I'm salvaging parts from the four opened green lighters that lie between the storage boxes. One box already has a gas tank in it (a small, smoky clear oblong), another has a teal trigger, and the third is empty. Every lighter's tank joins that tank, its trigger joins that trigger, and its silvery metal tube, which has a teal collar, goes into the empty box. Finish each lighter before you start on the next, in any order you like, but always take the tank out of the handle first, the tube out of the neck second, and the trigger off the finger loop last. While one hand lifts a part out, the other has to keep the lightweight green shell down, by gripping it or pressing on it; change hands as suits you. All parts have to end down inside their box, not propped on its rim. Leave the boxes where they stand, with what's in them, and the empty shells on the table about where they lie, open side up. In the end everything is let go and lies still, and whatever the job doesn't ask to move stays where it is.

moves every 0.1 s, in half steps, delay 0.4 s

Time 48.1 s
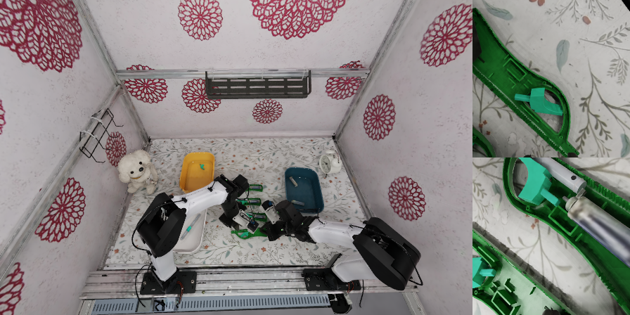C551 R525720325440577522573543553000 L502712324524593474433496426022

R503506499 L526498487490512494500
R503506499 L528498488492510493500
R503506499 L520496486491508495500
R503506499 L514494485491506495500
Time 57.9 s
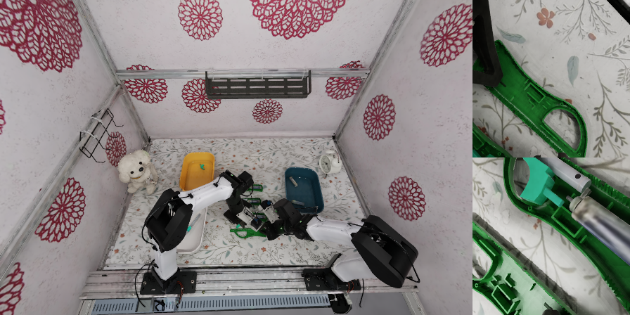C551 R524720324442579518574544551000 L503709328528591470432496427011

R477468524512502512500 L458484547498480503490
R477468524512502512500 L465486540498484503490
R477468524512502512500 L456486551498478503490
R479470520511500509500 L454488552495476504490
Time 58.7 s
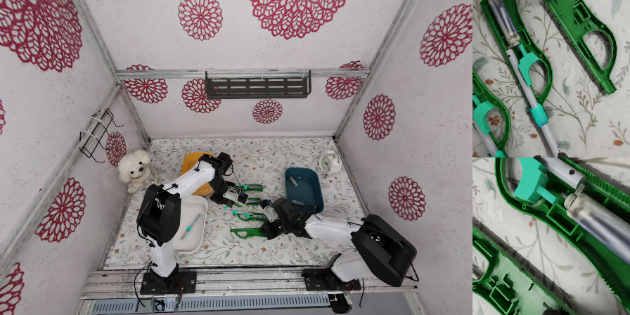C551 R524720325444581517577542549000 L491702345535591479450499413011

R485480510507498509500 L452488558495470504490
R490486506505498507500 L451490557494468503490
R494492503 L452492558494468503490
R496490500 L448494560494466503490
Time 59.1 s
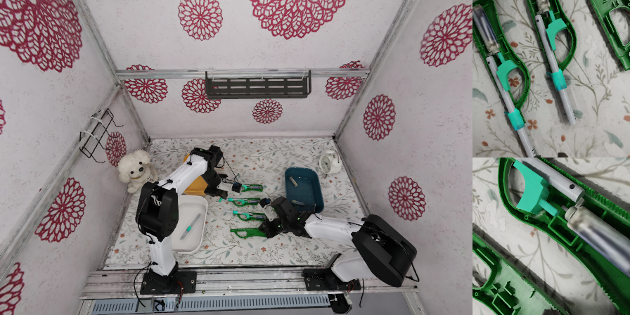C551 R523718326444580520576541550000 L484699355538591485464499407011

R499486497 L447494562494466503490
R499484497 L447496562495468504490
R503482495 L446514561495466504490
R507486492495500497500 L446532561494466503490
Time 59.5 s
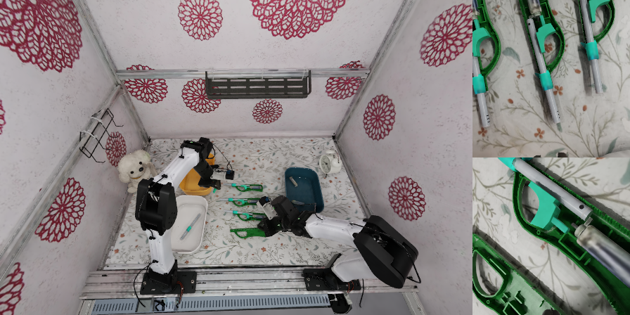C551 R522717327441578522575542551000 L477696365540591491479499402011

R508490491493500496500 L448544560494466503490
R509492489493500496500 L454558563498466503490
R509496489492500493500 L459568562502468504490
R509498489492500493500 L463574559505468503490
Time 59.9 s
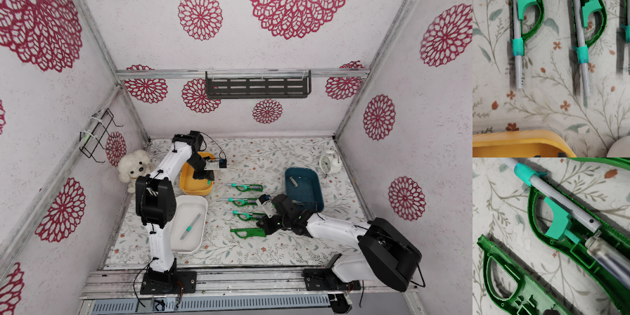C551 R521712328439576523574543552000 L469696374541591496496497400011

R508502491494500494500 L464588553502472504490
R510506492493500496500 L465598551502474504490
R510510492493500496500 L473576542502480504490
R510510492495500497500 L479564532504488505490
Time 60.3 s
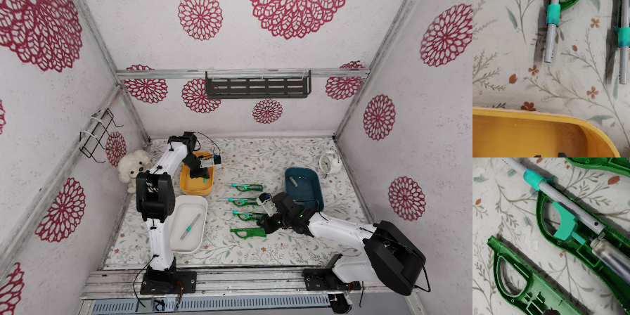C551 R521710328440576523574543552000 L463704381542591501512496401011

R508508491496500495500 L484554528504492505490
R507508492496500495500 L486542520504496505514
R507508492 L486536512501496505508
R506506497 L486526508500496504506
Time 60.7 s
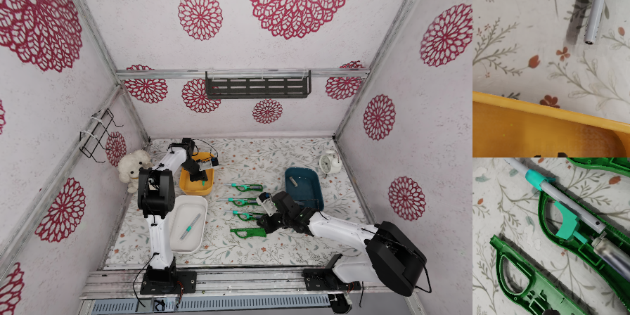C551 R521709328440577522574543552000 L460715386541591504522494403011

R504504498 L487520506
L486520504
L486520504
L487520502
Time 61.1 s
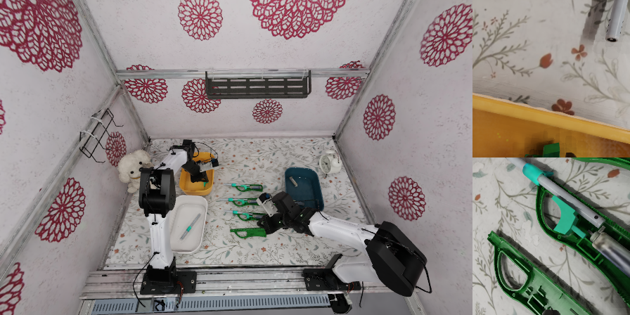C551 R522710327441578521574543551000 L460718387541591506523496403018

L492502502
L497484501
R504498509508488498500 L501448498501504498500
R509494517515474495500 L503418499502506497500
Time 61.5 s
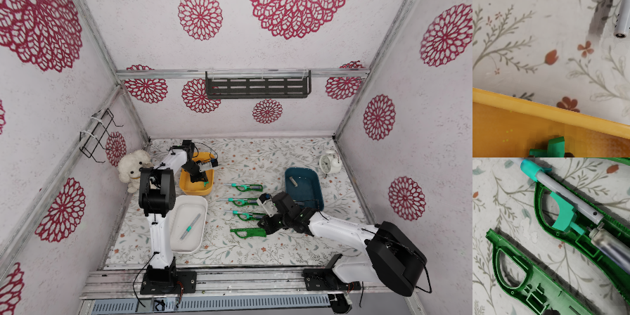C551 R522710327441578521575543551000 L459720388540591506524496403018

R507494516515474495500 L505420499503506495500
R505496515515472495522 L519418479502510492500
R505506507513468494522 L533418455502514489500
R507512509514466492516 L548400442504518486500
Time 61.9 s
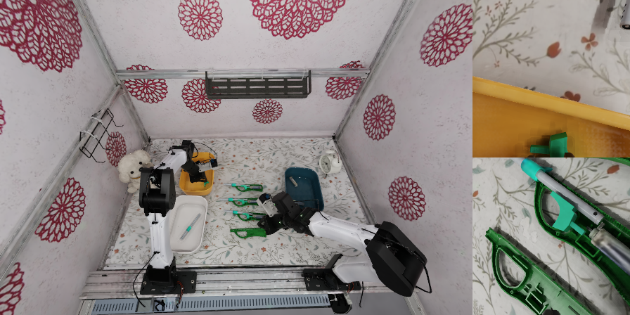C551 R522710328441578521573541555000 L458718389539592506525495403018

R506510510516466493500 L561404431507520483516
R504510509516466493500 L576424422507522481516
R505510507516464493500 L583448414504524481508
R501508505512472495500 L565462441505520484500
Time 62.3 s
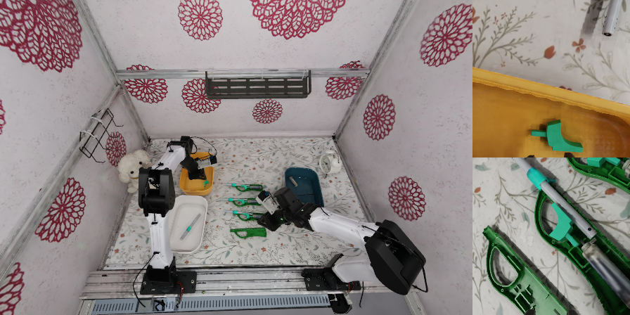C551 R524709331440578520567534566021 L458711386540591504523494403018

R504510505512472495500 L563468449508518482500
R504510505512472495500 L564472447511518481500
R505510507513470494500 L572474433512520479500
R503510506510474494500 L566468451511518481500
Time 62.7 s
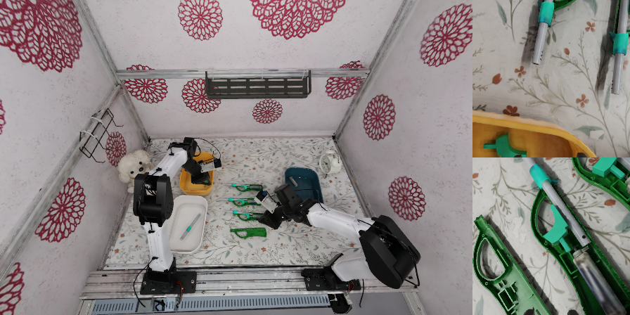C551 R524709333440578518557526578021 L468706373545589498514491401034

R502510504510474494500 L566480451509518480500
R504512505510472494500 L563492451509516480500
R506512506510470494500 L568498440510516478500
R504510505507474495500 L563484456511514481500
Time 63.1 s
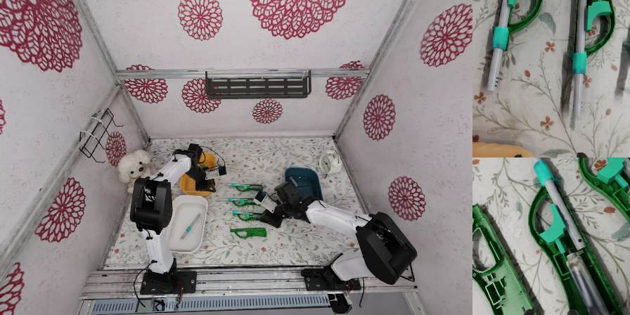C551 R525710334440579516548518586021 L475707364549587496507491401034

R505512503507474495500 L561482466512512479500
R505512503507474495500 L555484477514510480500
R505514503507476495500 L550492469511510481500
R505512503506478497500 L549490471510510483500
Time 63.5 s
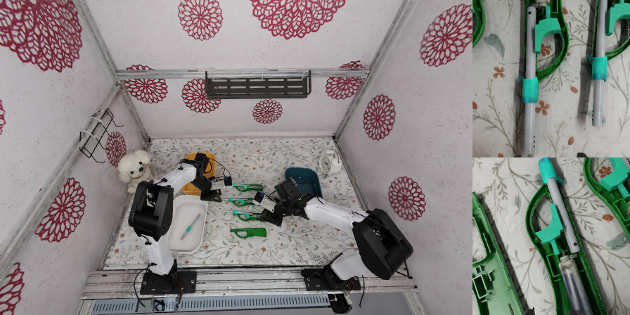C551 R526710336441579515538511592021 L482712354552585491499490401034

R504510500504480498500 L543482481510508483500
R503512502504480498500 L540478487510506483500
R503512502504482498500 L537474489509506484500
R504512500502482497500 L533474487508506486500
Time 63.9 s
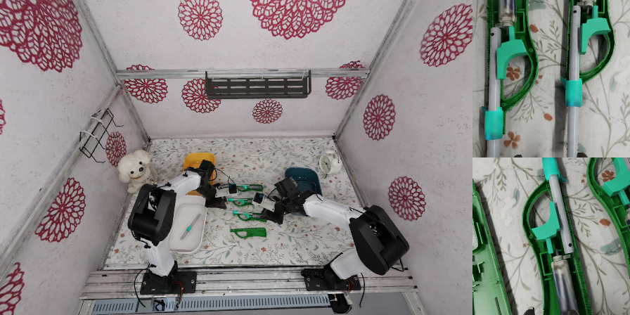C551 R527711337441580513528505596021 L487716349554583490496491400034

R504512500502482497500 L532474489508506486500
R503512502502482497500 L531476486507506488500
R504512500501484498500 L530476485507504488500
R504512498499486497500 L529474487507504488500
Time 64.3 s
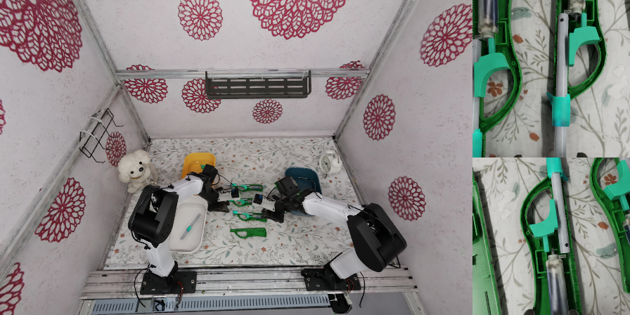C551 R527712338442580513521500598021 L489718348556582491494492400034

R503510495498490499500 L523470493507504488500
R501510494496492500500 L522468499507504488500
R501510494493496500500 L520468498507504488500
R501510494493496500500 L520468498506504490500
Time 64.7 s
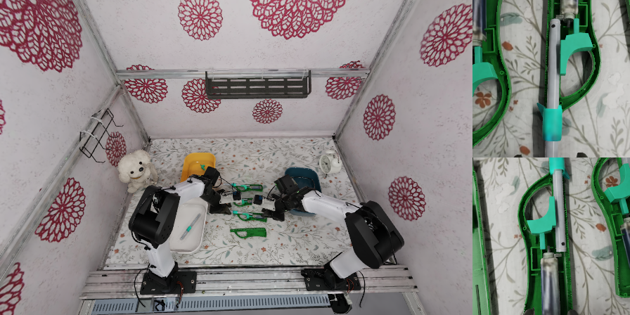C551 R528712340442581512514495599021 L491719345556582490494493400034

R501510494493498500500 L519468495506506490500
R501508494495498501500 L516472496505506491500
R500504496 L511480497504504493500
L507492500
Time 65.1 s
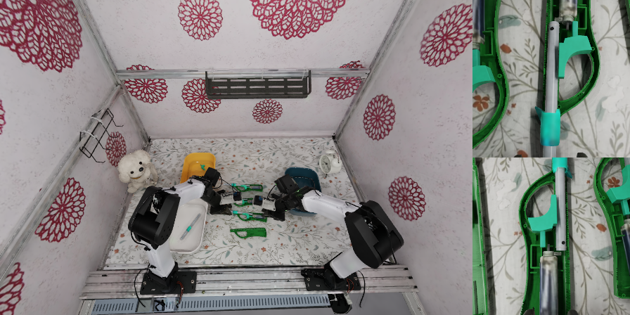C551 R528712340442581511512495599021 L492719346557582491494494400034

L502496501
L502500501
hold
hold
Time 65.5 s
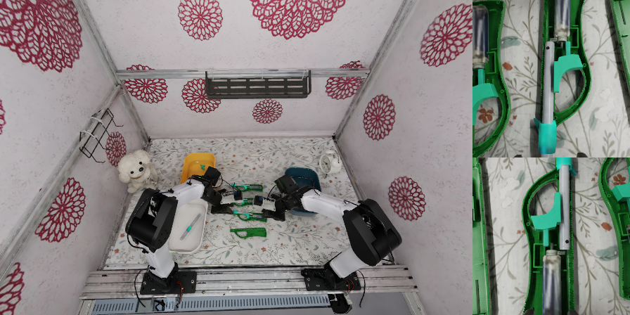C551 R528713339442581509511497599021 L494715345560579492492496400034

R501510503 L503512502
R502518504 L508524502
R501522505 L508532502
R501522503 L503542499
R500518500 L499544497494498503500
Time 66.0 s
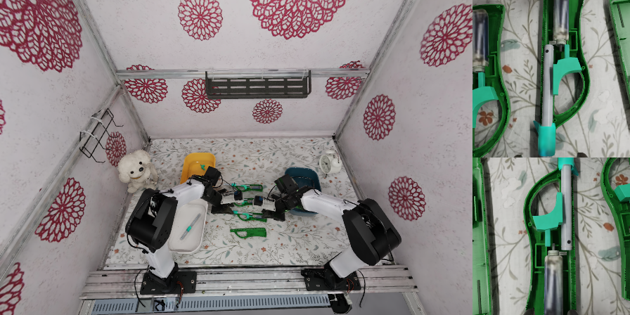C551 R528713339442581508511497599021 L494715345561579492492496400034

R502516497 L498544496494498503500
R502512497 L497538498494498503500
R502510497 L496534495494498503500
R502510497 L496530495494498503500
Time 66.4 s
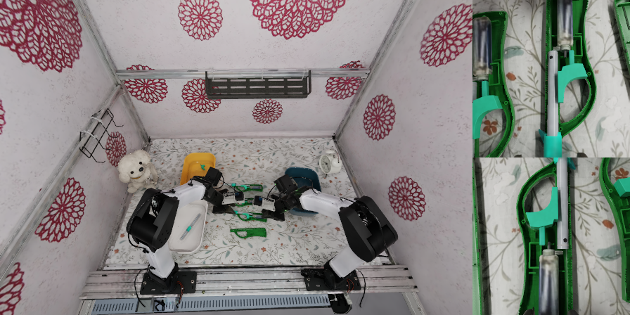C551 R528716340442581508511498599021 L496717346561579494491499400034

R503510495 L495526493494498503500
R503510495 L494524494493498505500
R503508495 L495524493493498505500
R501508498 L495524493493498505500
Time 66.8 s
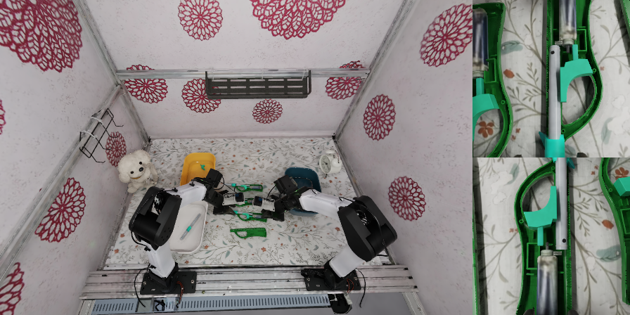C551 R528716340442581509511497599021 L496719346562579494491500400034

R500512500 L496520495494498503500
R500514500 L496514495
R500512500 L498506499
R500508500
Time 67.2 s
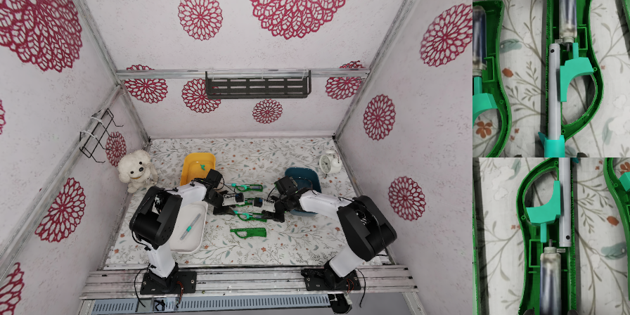C551 R528717339442581509511497599021 L496721346561579493491498400034

R499506502
R500504500500498500495 L499500502500500500475
R500502500500498500495 L499500502500500500475
L499500502500500500487
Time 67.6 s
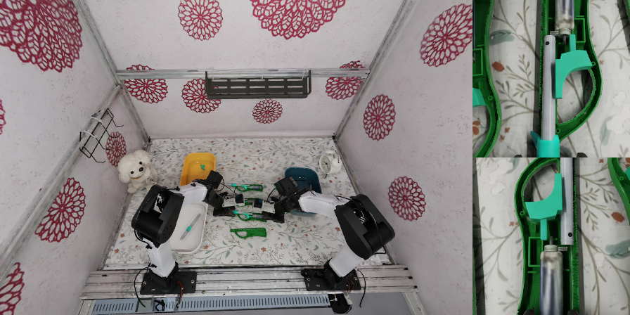C551 R528719339442581508511497599021 L495722345561579492491496400034

hold
hold
hold
R500500500498500499490 L497500501499500502505
